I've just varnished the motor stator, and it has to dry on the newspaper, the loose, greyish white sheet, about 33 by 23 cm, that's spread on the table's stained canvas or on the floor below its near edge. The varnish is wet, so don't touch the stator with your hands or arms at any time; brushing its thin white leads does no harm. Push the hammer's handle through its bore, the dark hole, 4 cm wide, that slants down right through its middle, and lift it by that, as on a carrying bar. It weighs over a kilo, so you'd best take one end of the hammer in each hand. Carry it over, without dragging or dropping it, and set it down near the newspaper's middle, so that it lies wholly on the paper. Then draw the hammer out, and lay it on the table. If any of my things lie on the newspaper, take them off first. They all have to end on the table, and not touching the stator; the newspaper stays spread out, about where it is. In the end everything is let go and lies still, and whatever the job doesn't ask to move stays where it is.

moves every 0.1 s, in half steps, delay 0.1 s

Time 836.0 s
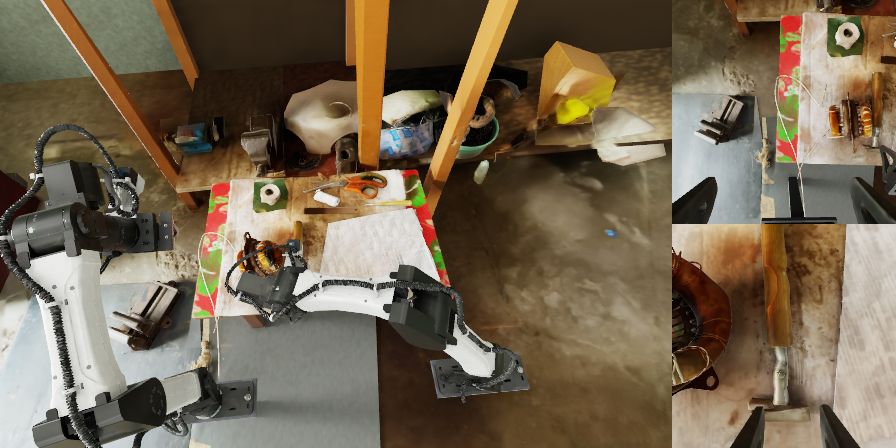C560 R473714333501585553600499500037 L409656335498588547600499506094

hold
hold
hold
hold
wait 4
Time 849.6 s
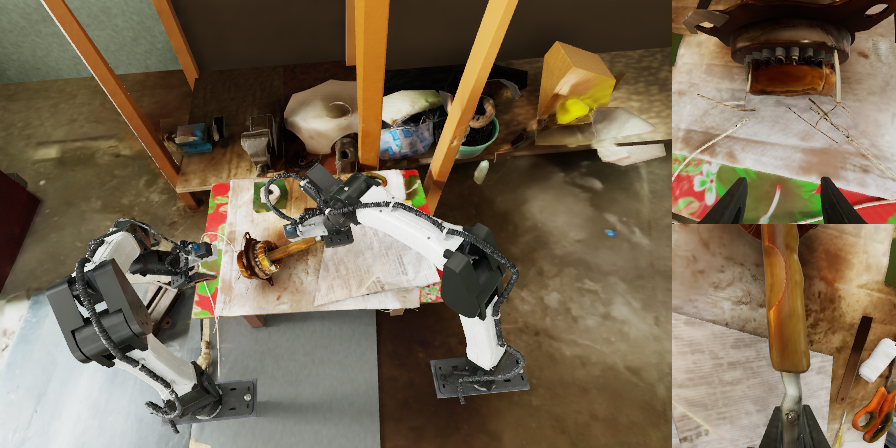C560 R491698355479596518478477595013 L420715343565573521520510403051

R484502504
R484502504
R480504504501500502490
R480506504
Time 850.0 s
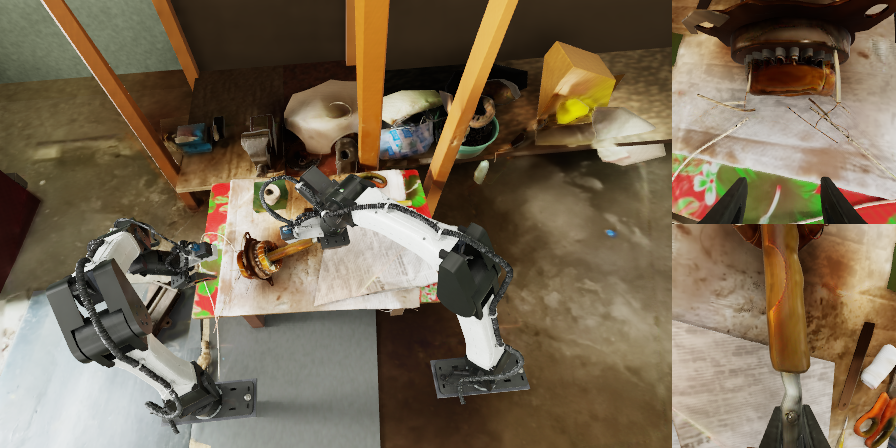C560 R489699354479596518478478595013 L420715343565573521520510403051

R478506504
R484504504
R482502503
R480502504
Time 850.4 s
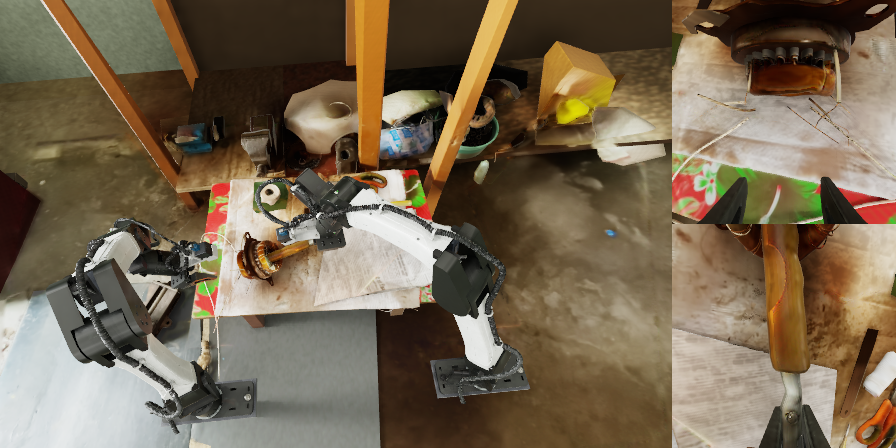C560 R487700354479596517478478595013 L420715343565573521520510403051

R477504506
R476506503
R478506504503500503490
R482502505
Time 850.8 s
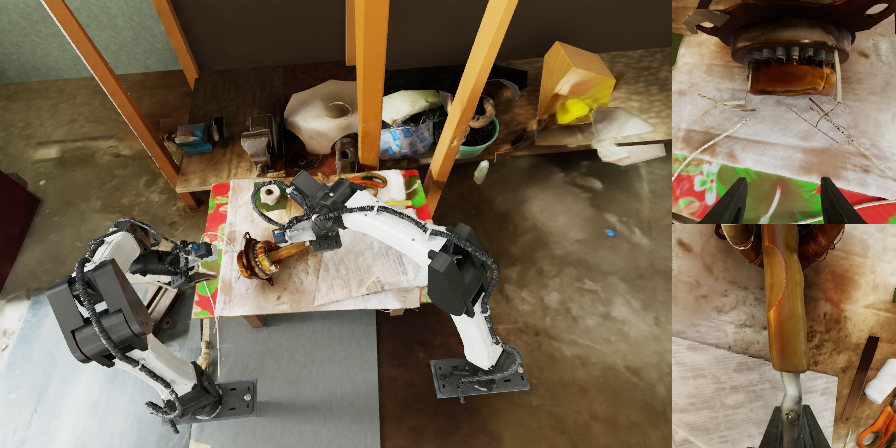C560 R484701353479596516478479595013 L420715343565573521520510403051

R481502507505502504490
R479502508505502506490
R474502509506502506490
R472502510506500506490
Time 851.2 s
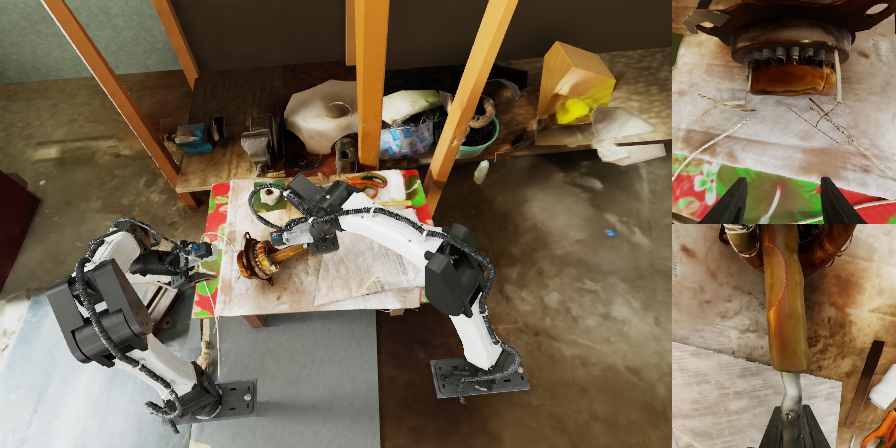C560 R483703352479596516478480595013 L420715343565573521520510403051

R470502510508500507490
R474500511508500507490
R473500513508500507490 L504502501501502498500
R475502513507500504490 L508506500502502494500
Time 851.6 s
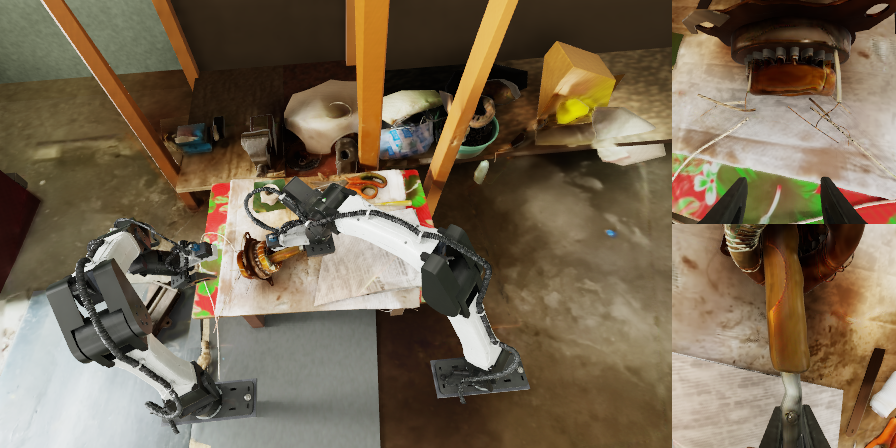C560 R480703351478596516478479595013 L420715343565573521520510403051

R473504515507502504490 L510510501502502492500
R471504512507502504490 L514512502503502490500
R472502510509502505490 L518512501502500488500
R478500512509500505490 L518508503503500489500
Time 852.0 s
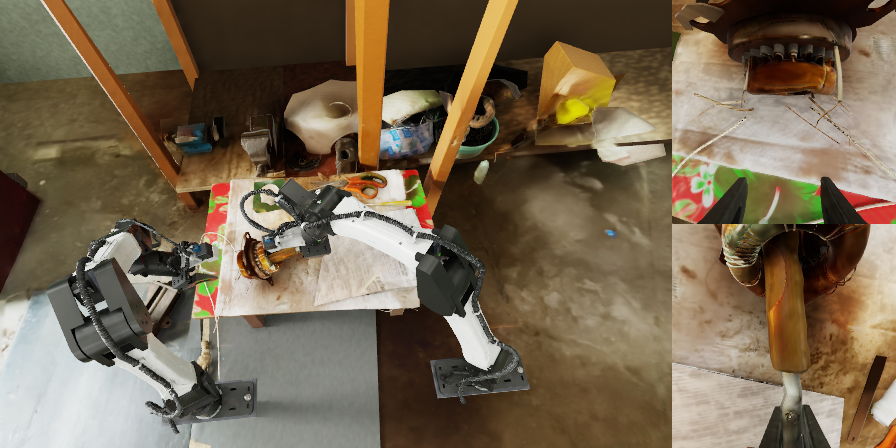C560 R478705351478596516478479595013 L420716342566573521520510402051

R477500514509500505490 L517506505504500487500
R474502515509500505490 L519506508505500485500
R473504515509502505490 L521508506503500482500
R471502512509502505490 L524508505503500482500
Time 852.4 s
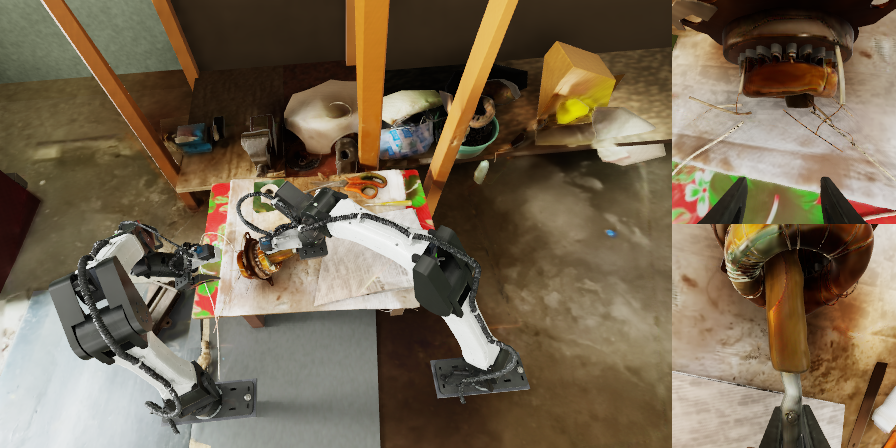C560 R476706350477596516478479595013 L422718343567571521520510402051

R471502512508502507490 L524508505505500483500
R475500513509502505490 L519504506505500485500
R474500515509502505490 L519504506505500485500
R474500515511500505490 L519506506505500485500
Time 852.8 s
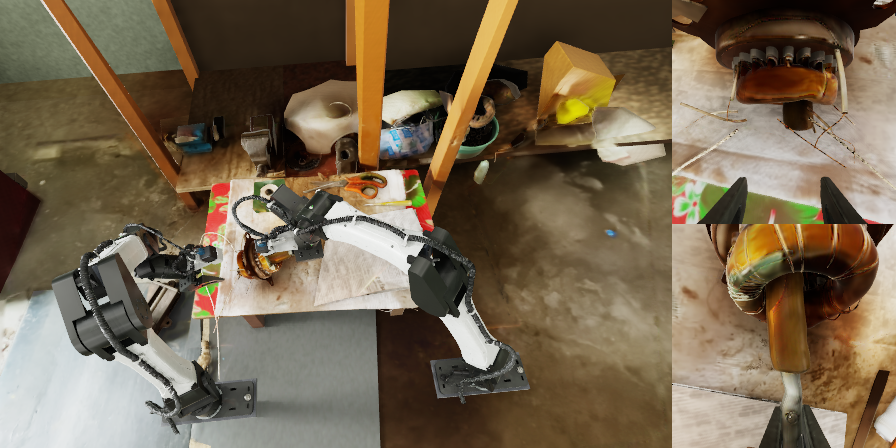C560 R473707350476596516478479595013 L424720343570568521520510402051

R473500515511500505490 L519506506505500485500
R473502515511502505490 L520508504505500485500
R470502516509502505490 L519508506505500485500
R476502516509502505490 L517504505504500487500
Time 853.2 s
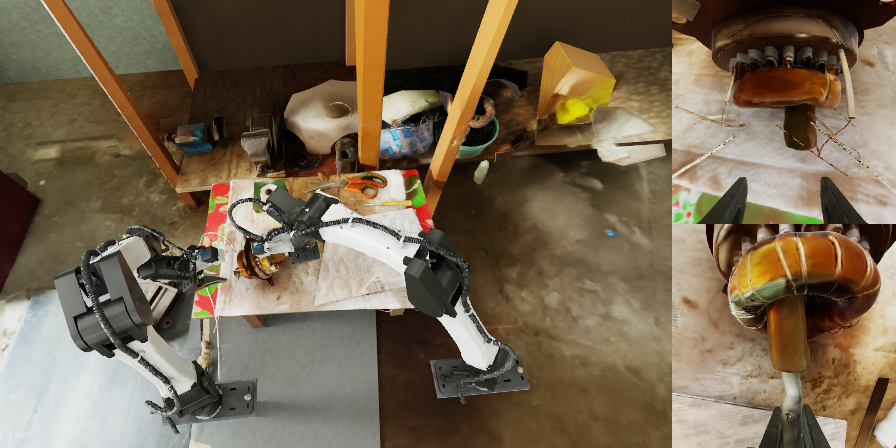C560 R471707349476596516478478595013 L425721343572566522520510403051

R476500516509502505490 L517504505503500489500
R477500514509502505490 L517506505503500490500
R473502515511502505490 L518510503501500490500
R471502514511502505490 L518512503501498490500
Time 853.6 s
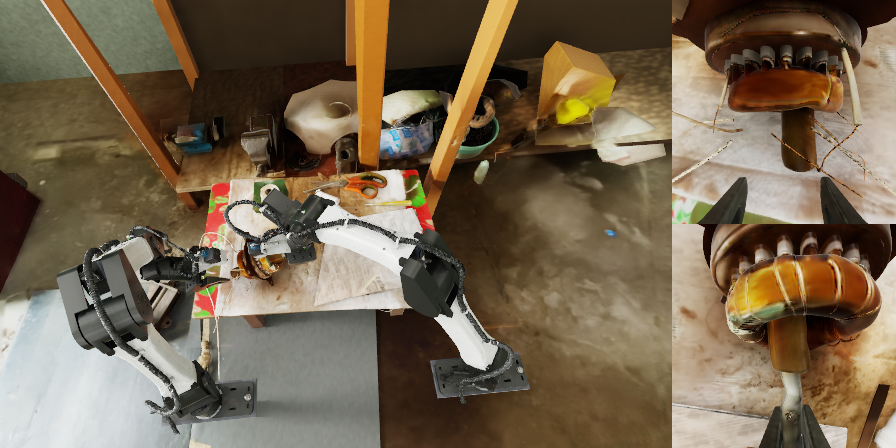C560 R469708349475595516478478595013 L426722344573565522519511402051

R471502514511502505490 L518512503499498489500
R474498517511502505490 L515506505501498490500
R480496517509502505490 L511502505501498490500
R486494519509502505490 L510498503501496490500
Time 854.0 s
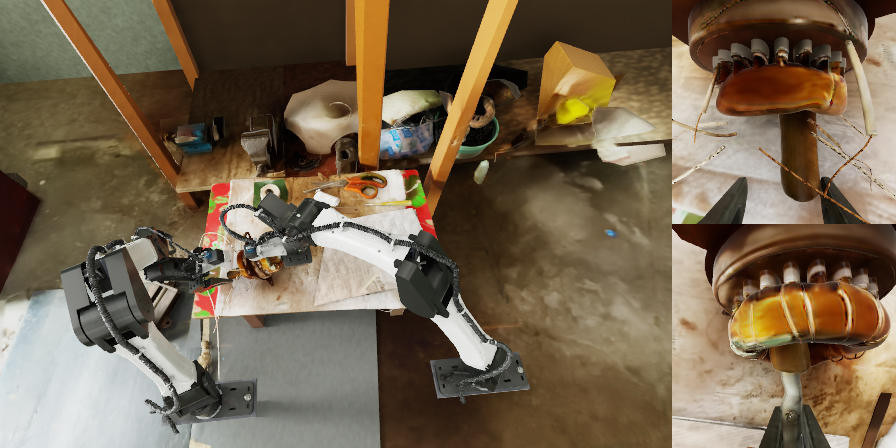C560 R466710348475595517478477595013 L428724344573565521518511402051

R488494519509502505490 L510498501499496489500
R488496517509502505490 L510498501499498489500
R488496519509502505490 L510496503501498490500
R489496515507502504490 L508496502500498492500
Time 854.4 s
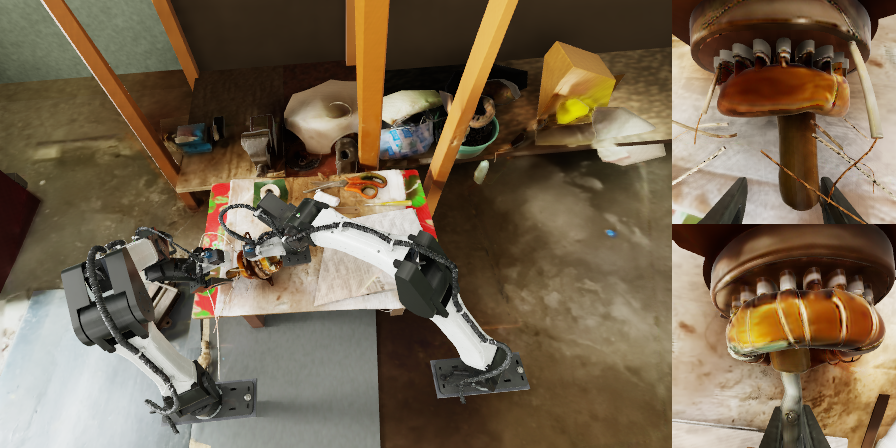C560 R466709348474595518478476595013 L428725344574564522519511403051

R492498512505502504490 L504498501500498494500
R495498509 L502498499
R498498506
hold
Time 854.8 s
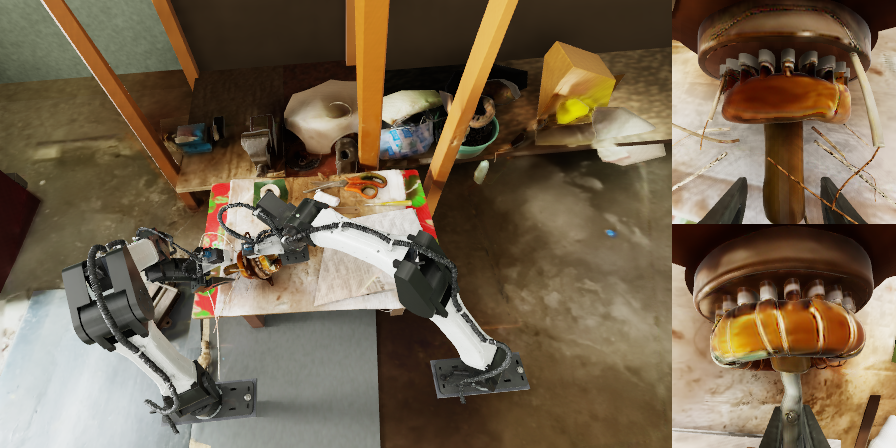C560 R464709350472594520479474594013 L429724344576561523520511403051

hold
hold
hold
L500500500500500500460
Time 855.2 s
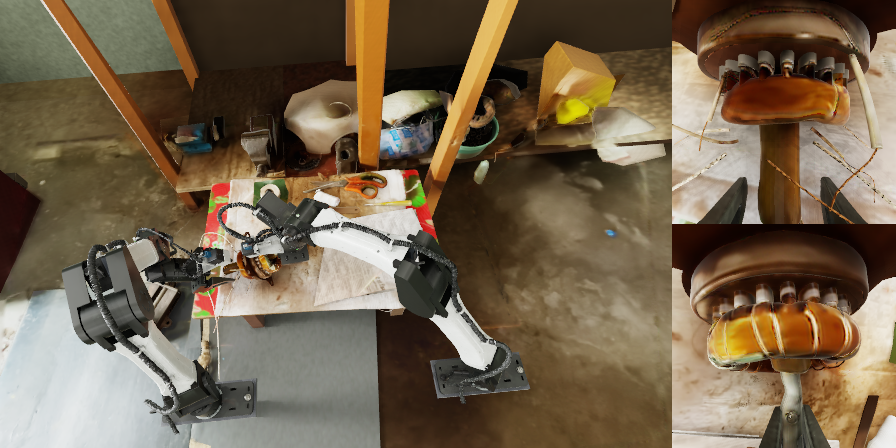C560 R464709350472594521479473594013 L429724344576561523520511403051

L499496502500500500460
L499496502500500500470
L500496500498500499481
L500498500498500499481
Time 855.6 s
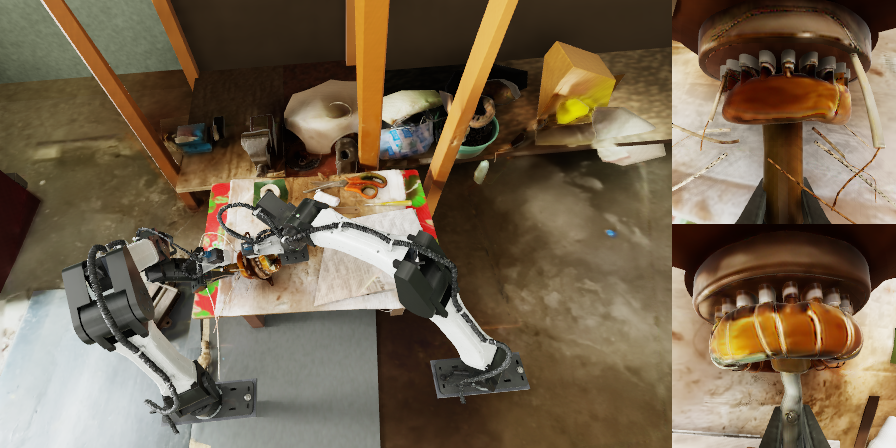C560 R464709350472594520479473594013 L429724344576561523521511403020

L499496502498500499481
R502504499500500506490 L498492501498500508490
R502508499498500512490 L496486501496500513490
R502510499496500520490 L494478500496500522490
R506502500497498524490 L496466501494500525490
